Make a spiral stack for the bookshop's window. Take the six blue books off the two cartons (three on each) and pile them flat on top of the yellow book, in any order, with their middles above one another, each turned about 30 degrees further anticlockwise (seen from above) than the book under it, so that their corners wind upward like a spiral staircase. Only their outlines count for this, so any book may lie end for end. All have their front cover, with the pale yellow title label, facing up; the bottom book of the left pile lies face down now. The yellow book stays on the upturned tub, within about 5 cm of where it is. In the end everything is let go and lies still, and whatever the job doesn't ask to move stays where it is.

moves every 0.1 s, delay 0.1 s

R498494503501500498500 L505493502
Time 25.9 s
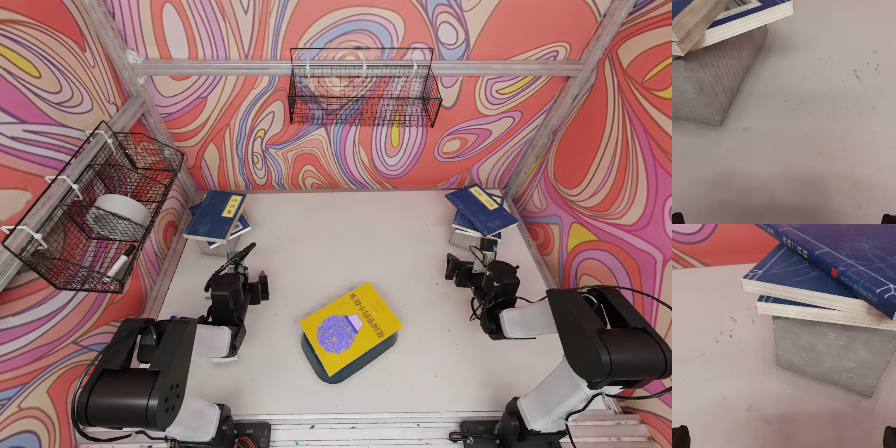C550 R594681371504534594600504494093 L438685358490547588599506508093

R497488505502500495500 L511485505501500500500
R495488509502500491493 L515478507502497496491
R492485513503500487493 L517472510503494492491
R492479518504501482490 L513475510501490486490
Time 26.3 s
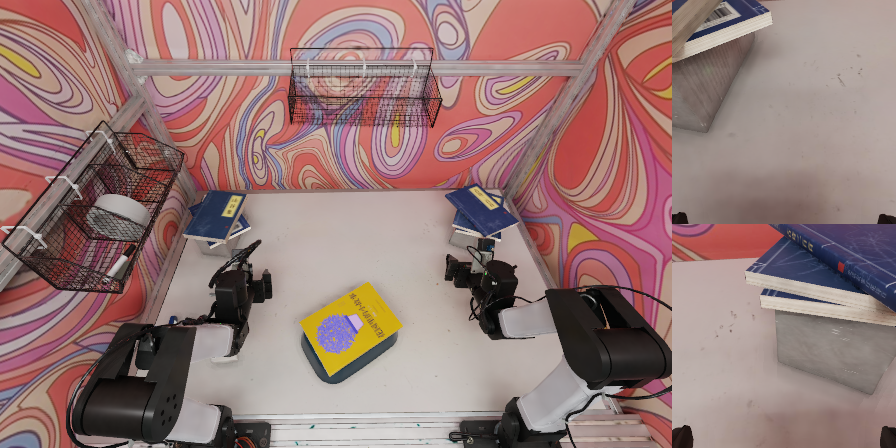C550 R592681371505535594600499495087 L443681360493546588600504506085

R493478520504502478494 L510481509498487482495
R494479522503503474491 L508484511497485478492
R495480523502504472493 L508484513497484476494
R495484523501505470490 L506483516497483475491
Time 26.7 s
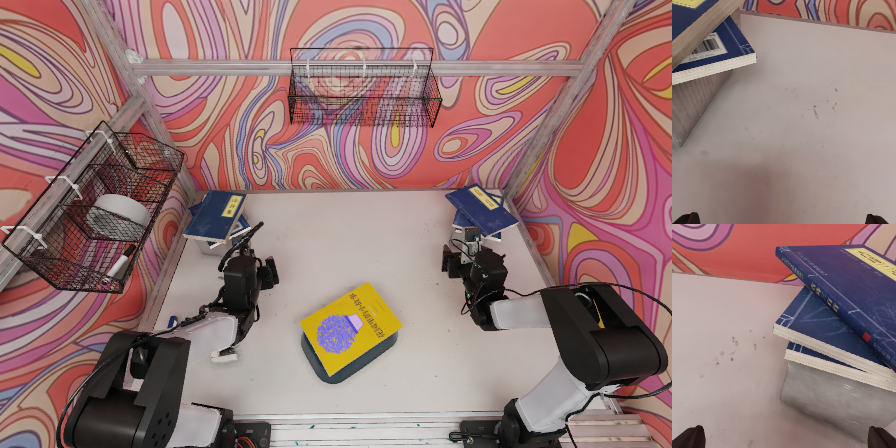C550 R589675378512528595597478495075 L448675365493549587598485516076

R496485522500505469494 L505483518497483474494
R497486521499506469491 L502487520497482474492
R498486521498506469494 L501493520496483474495
R497486522498507469492 L499497520495483475492
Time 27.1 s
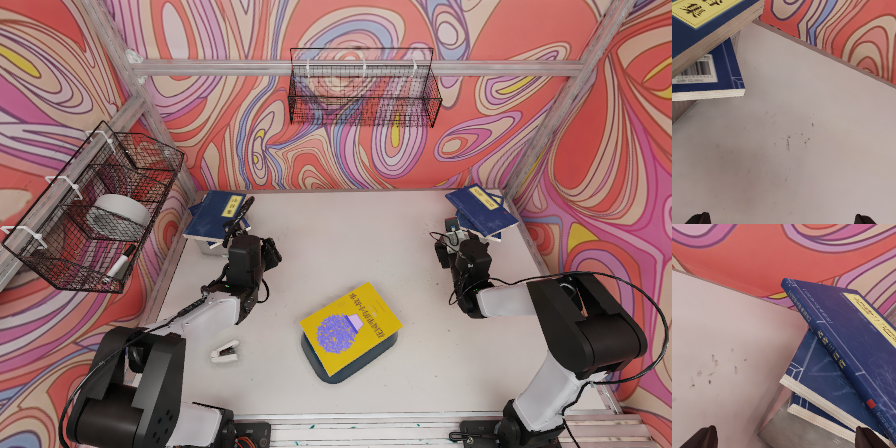C550 R586671385522523595587452492063 L450668372494550586588461529066

R497486522497507469494 L498496520495483475494
R497488521496507469491 L498495522496483474492
R497488521495507470494 L496496522496483474495
R498489521495508470495 L494498523496482474493
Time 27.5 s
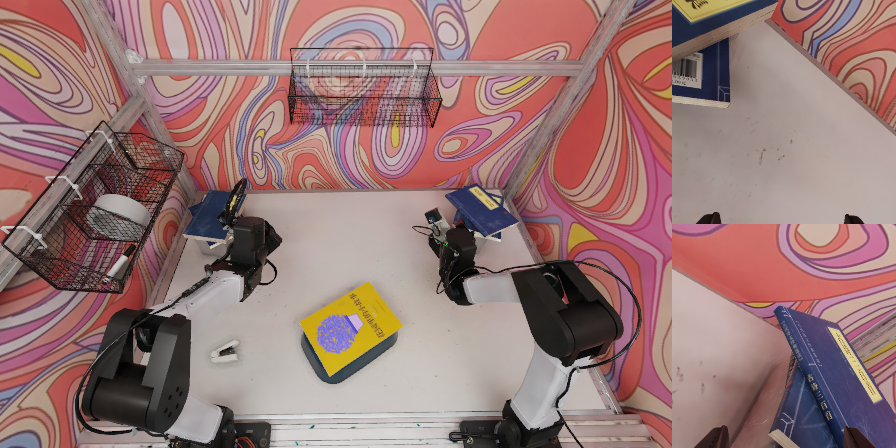C550 R585667392532518593569428490053 L451664380494554584571443542057

R497489522494508470500 L493499523496483474495
R497491522493508470500 L493499524496483474492
R497491523492509471500 L492500524496483474494
R498494524492509471500 L491500524496482475492
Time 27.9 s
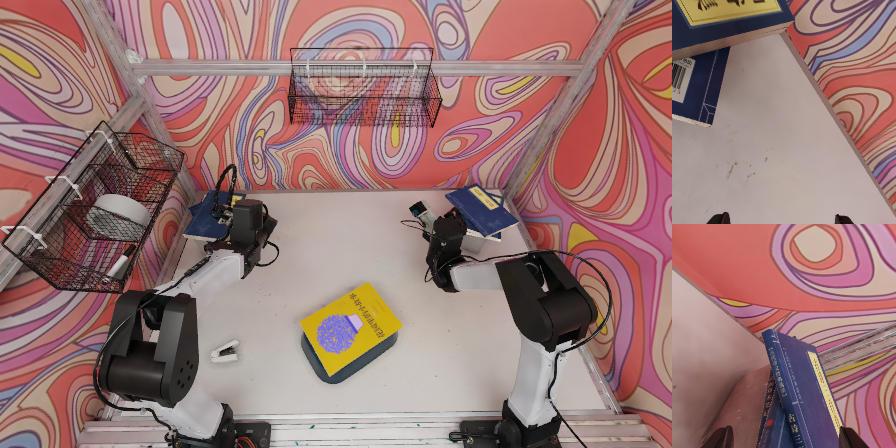C550 R583665400541512590546412491051 L449662389494557582547430553047

R499496524491509471500 L491501524496482475494
R502501523490509472500 L490502525496482475491
R504502522491509474500 L489503526496482475494
R505502519493508478500 L486504530496482475493
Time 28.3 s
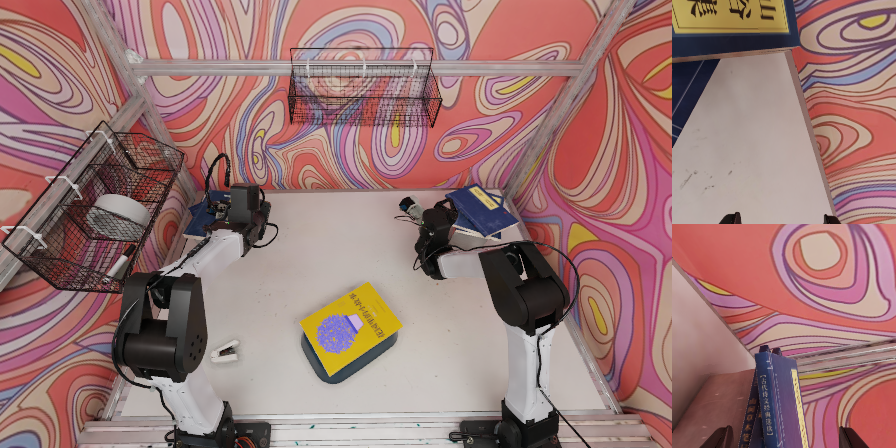C550 R584666407549509586523403497051 L447661397494560580524423559038

R507502515494508482500 L485505532495482476495
R506500509496506487500 L483506535496486482500
R504497506499504491500 L482508535496491489500
R502496504500503494500 L482509535496495494500
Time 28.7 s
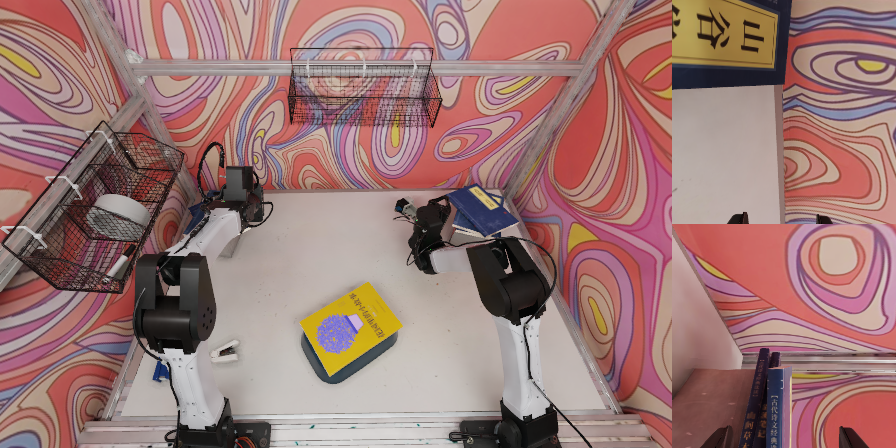C550 R584669411555507584506400504051 L442660409494561579499421561033

R501495504501502497500 L486510523496498497500
R501495504502502498500 L486510524496499498500
R501495503 L484512526496499499500
R501495503 L481510534497500499500
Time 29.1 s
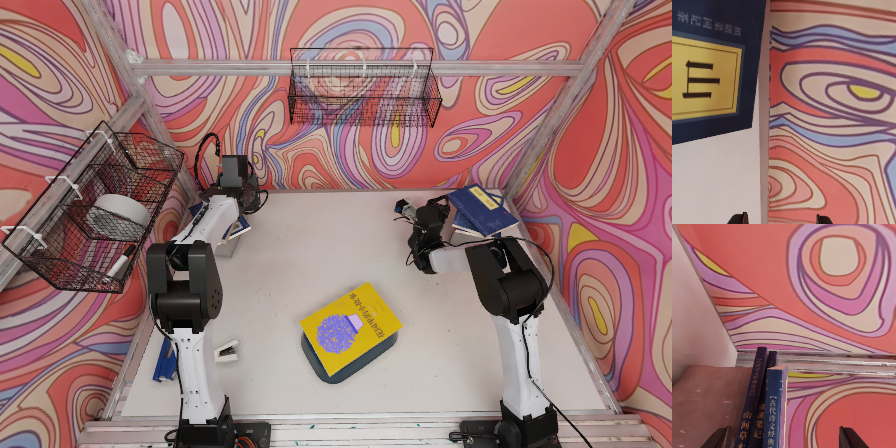C550 R585669411555505583502400506051 L438661420495562578494422562033

R501496503 L485513521496500500500
R500496502 L486517515495500500500
R500498501 L489518512495501500500
L489515516496501500500
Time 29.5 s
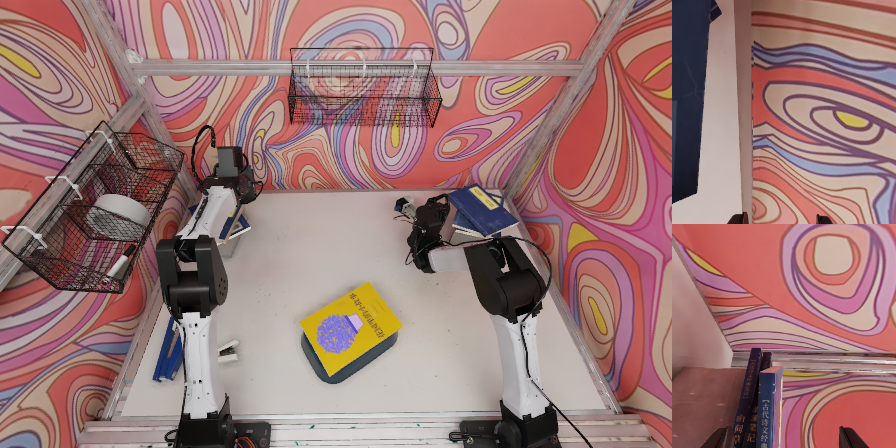C550 R585668412557504582501400504051 L433662429495562578493422562033

L488516512496500501500
L489518507495500501500
L492518504496500501500
L494517504497501501500
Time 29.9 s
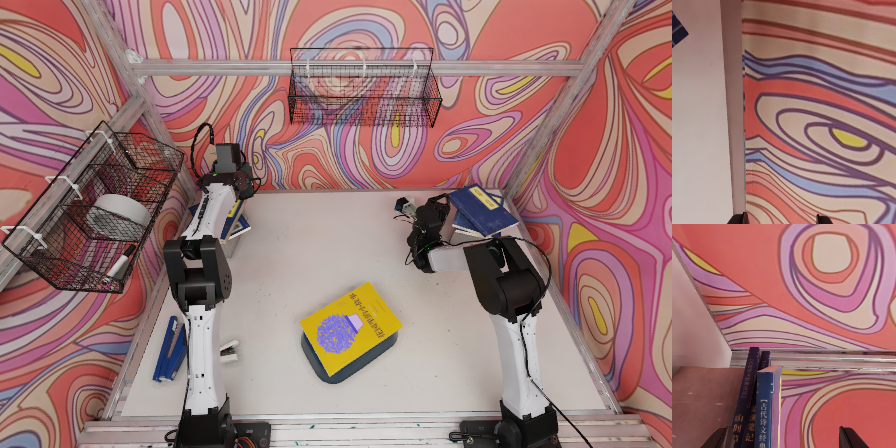C550 R585668412557503582501400503051 L430665434495563578493422562033

L494515503497501501500
L495512501
L495511498499500501500
L496512495
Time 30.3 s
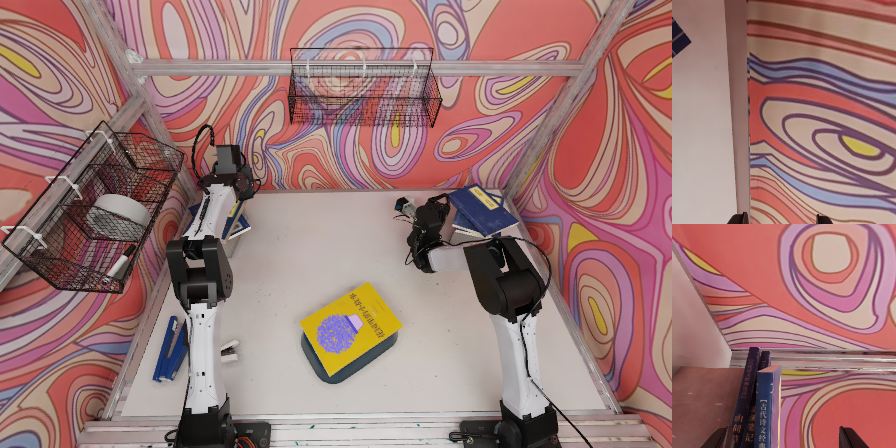C550 R585668412557503582501400503051 L430667434495564577493423563033

L496512494
L495499496
L495501495
L496501495
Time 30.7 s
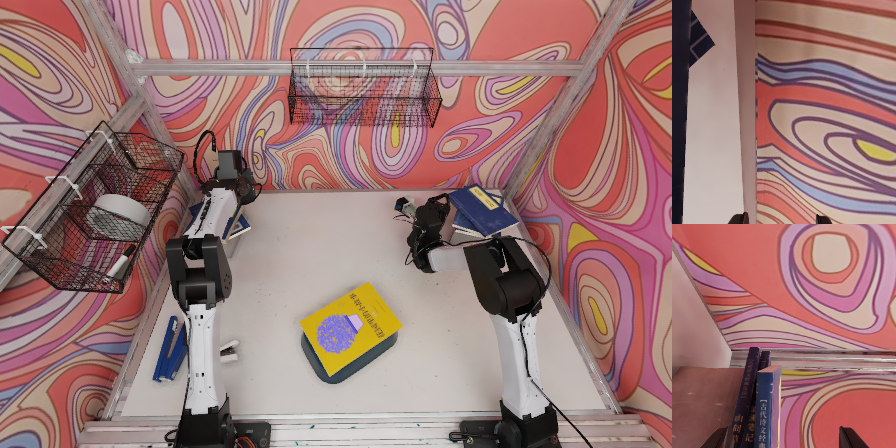C550 R585668412557503582501400503051 L430670434495563578493422563032

L496501495
L495501495497499501500
L495501495497499501500
L496501495497499501500
L496501495
R503501502501500501500 L496500495
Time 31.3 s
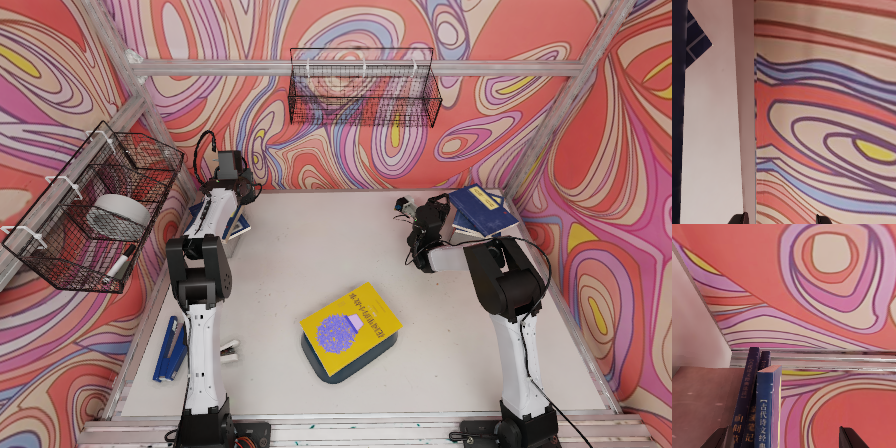C550 R585668412557503582501400503051 L430670434495563578494422563032

R505501505 L496500496
R507504508 L496500497
R511506511502500501500 L497500499
R514508514 L497500500
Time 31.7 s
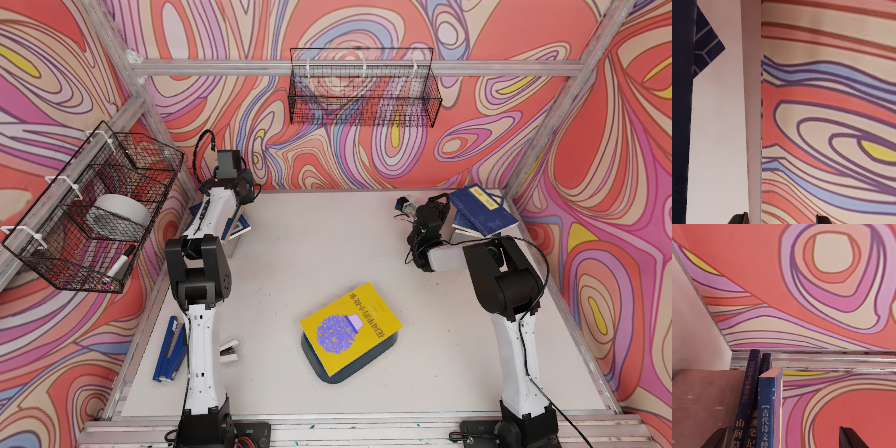C550 R587669414558503582501400503051 L430670433495565576494424564032

R515509517500500500500 L497500500
R512506517 L498500501
R510503515 L498499501
R506502511500498499500 L498499501
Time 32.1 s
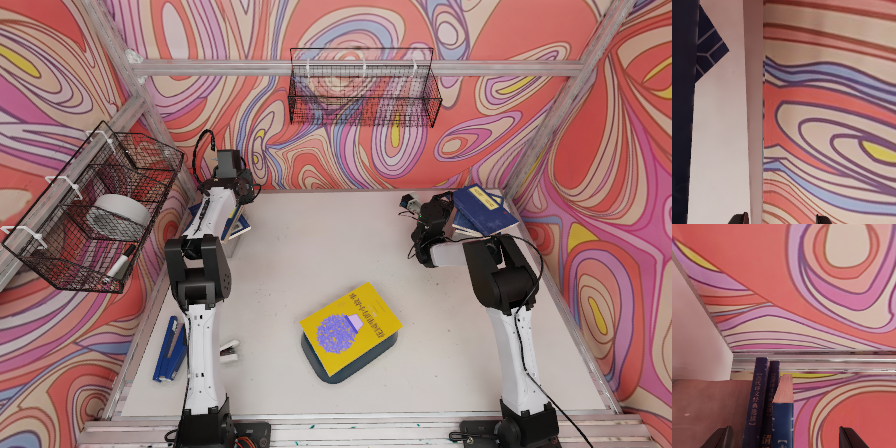C550 R591671419559502581502400501051 L430670433495565576494424565032

R504502507 L498499501
R503503505500499499492
R503501504500499500492
R502500503500500500460
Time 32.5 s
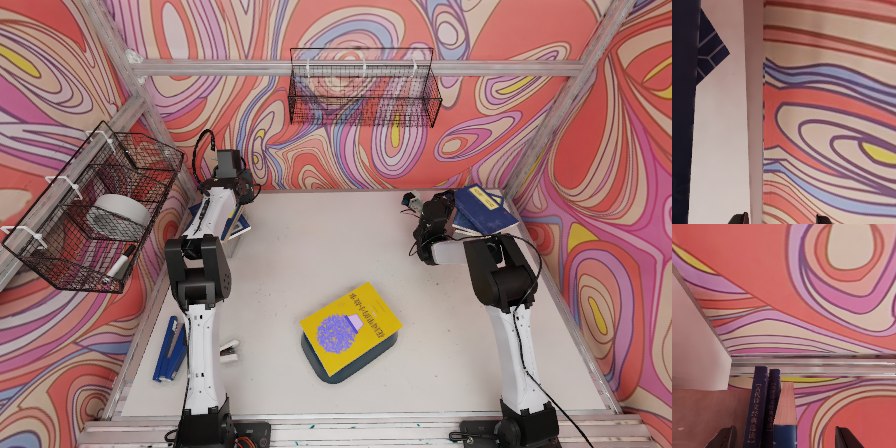C550 R592671420558502581502400501045 L429670433495565576494424565032

R501499501500500500460
R501500501500500500477
R501503500499499500491
R501503500499499500491
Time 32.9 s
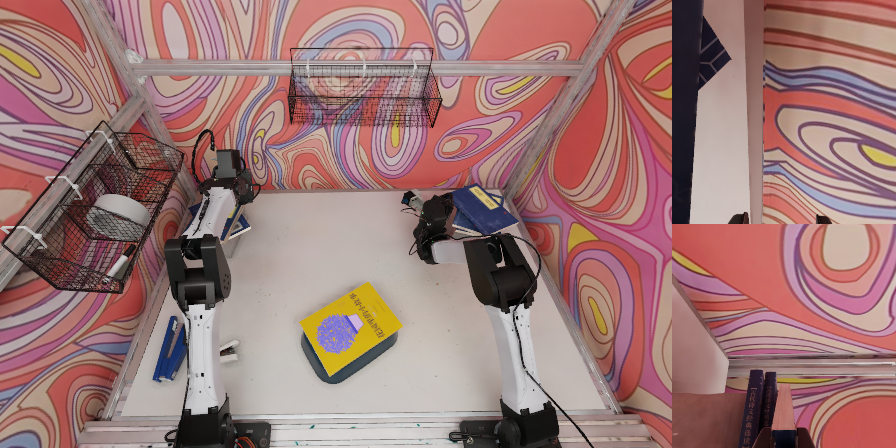C550 R592671421559501581502400500010 L429670433494565576494424565032

R501503500499499500491
R501492500500499500491 L501491501502501500500
R501482500502499500491 L501483501
R500479499 L501489498
R499475498501499500491 L502495496501501500500
R497472494499500500491 L506497495
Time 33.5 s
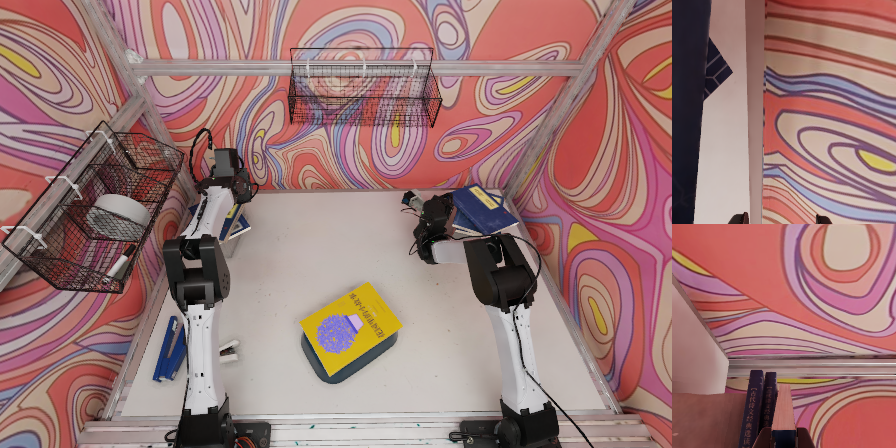C550 R593671421558501581502400500010 L427670432493566575493425565032

R494470489498500500491 L508496494
R491458482 L508496496
R489446478 L508496497
R481440472505497501491 L508496499
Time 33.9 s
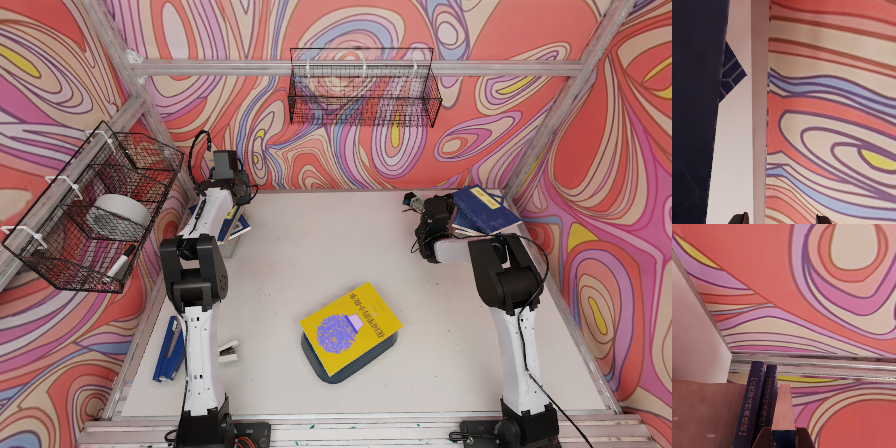C550 R592668418558506581500400507010 L427670430493565575493424565032

R476438467507495502491 L508496499
R478446467507494502491 L508497499
R477455466506490502491 L507497496
R476461464505485502491 L506497492
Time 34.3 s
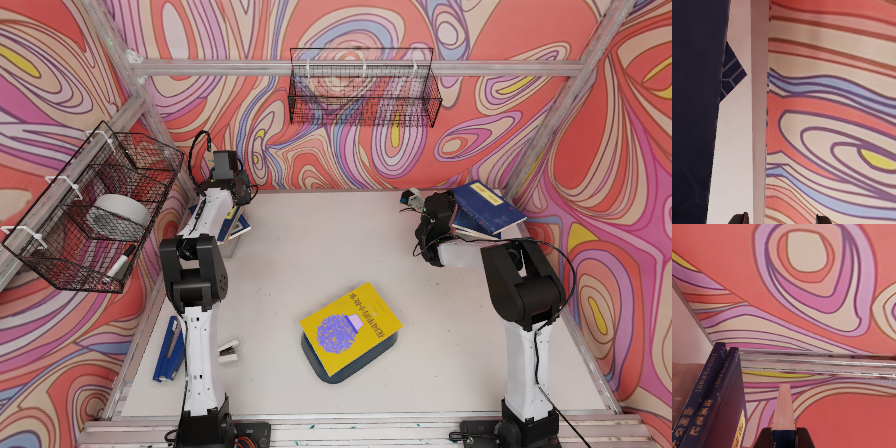C550 R586657409553505585501400506010 L427670430493565576493424565032

R478465466504485502491 L506497492
R474462466506482502491 L505498491
R470461466507479503491 L504498492
R474466470507481503491 L504499493
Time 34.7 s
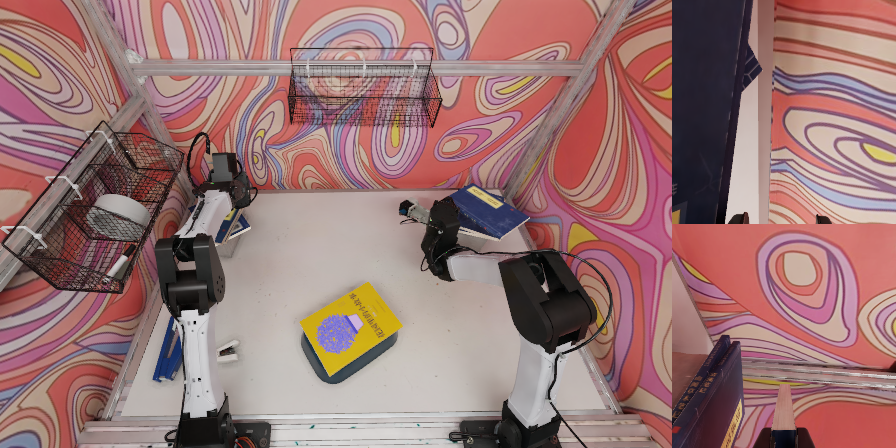C550 R580655399538509592500400510010 L427669427493565576494424565032

R472466469507480503491 L503499492
R470467467507478503491 L502500491
R475470471507482503491 L502500492
R473469469507480503491 L501501491
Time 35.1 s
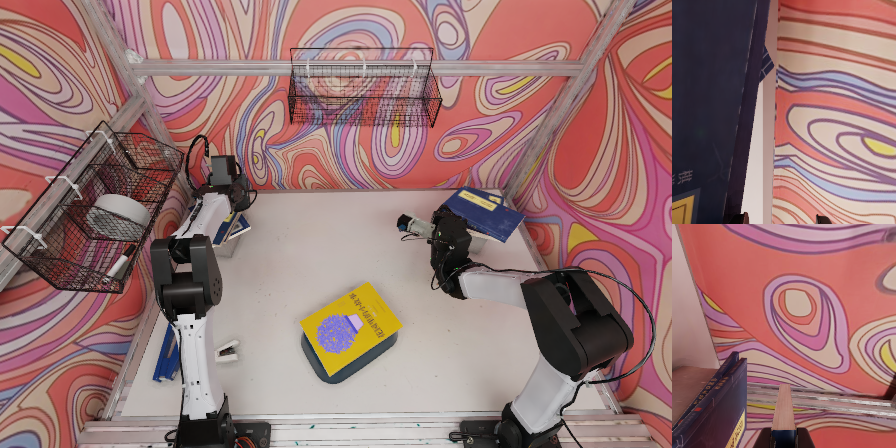C550 R574652389521511597500401511010 L427668424493565576494424564032

R471470467507477503491 L500501490
R476475471506481502491 L501502492
R473474469506479502491 L500502490
R470476467506477502491 L501503490
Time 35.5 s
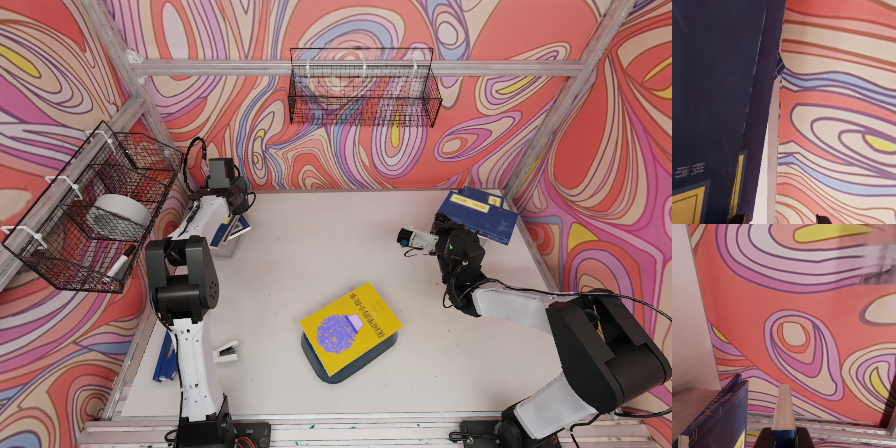C550 R568650382503510599500401510010 L427668422493564576494423564032

R467481458505473501491 L500503486
R465480456505471501491 L500504486
R464480456505470500491 L501504490
R464482456505470500491 L501505494
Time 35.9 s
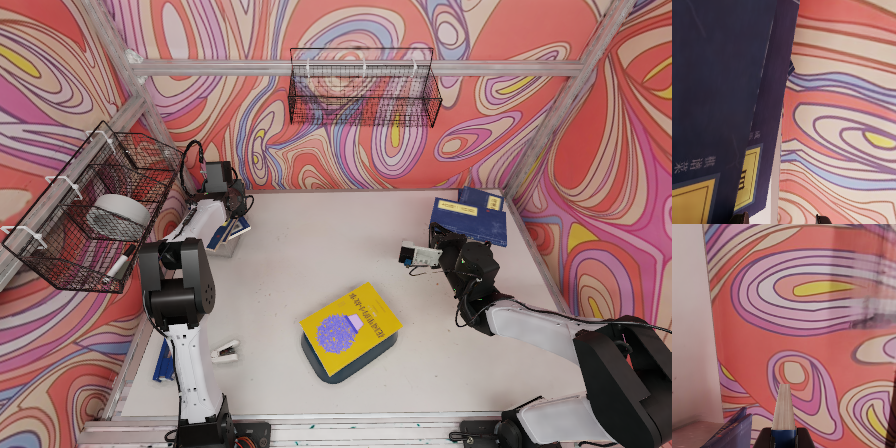C550 R561649372481511598500401512010 L426667418492564577494423563032

R465485456505470499491 L502498498500502498500
R466488455504470499491 L502490500
R466489454504470499491 L502484500
R467490454505470499491 L502479500
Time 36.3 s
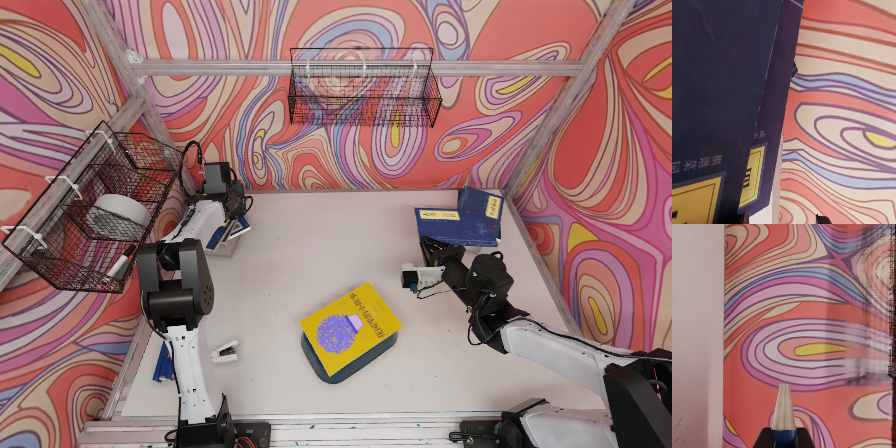C550 R551649359452513587498401513010 L426667417493565576493424564032

R468491453505470498491 L504473500
R469493452505470498491 L505467500503502499500
R469494451505470498491 L508474494505501500500
R469494450506469499491 L509482489508499501500
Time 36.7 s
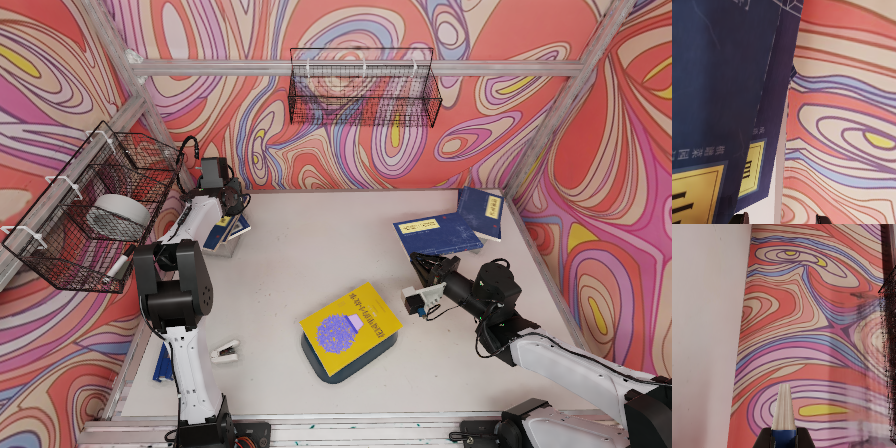C550 R543650347431514571494401513010 L425663415492566575493425566032

R468496449506469499491 L507486483512496501500
R468497448506469499491 L502487483516493501500
R476494459506477499491 L503481496516494500500
R478494459507478500491 L501474496521492501507
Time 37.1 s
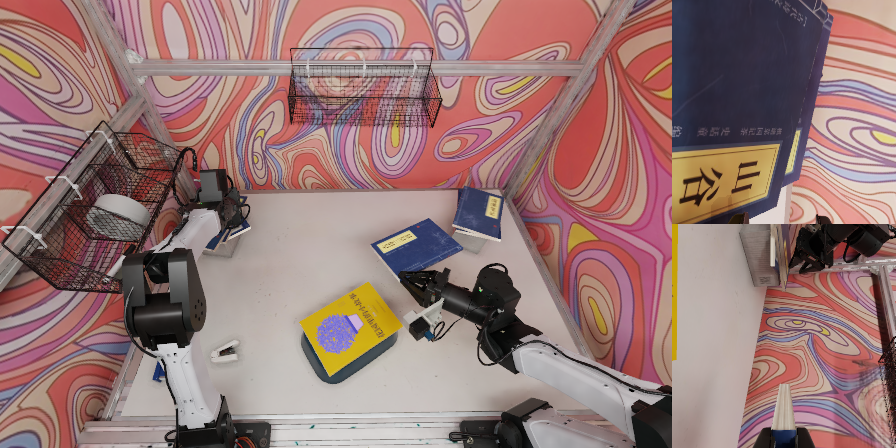C550 R534652334414515549490401513010 L425666405487564576491423563032

R477496458507477500491 L499470493525490502507
R481496463507480500491 L500475491522491502500
R479498461506479500491 L500472491523489502500
R478501459506479500491 L499470490526487503500
